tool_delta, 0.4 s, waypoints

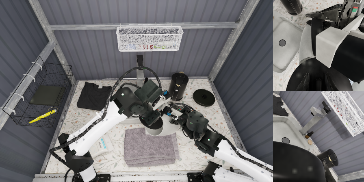R 173 611 422, -37 15 92, 57 -74 36, 15. L 77 573 339, 44 85 29, 56 0 -83, 29. Camera 888, -1 77 64, 100 1 0

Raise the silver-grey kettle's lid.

R497498500500499499485 L499501479500507500501
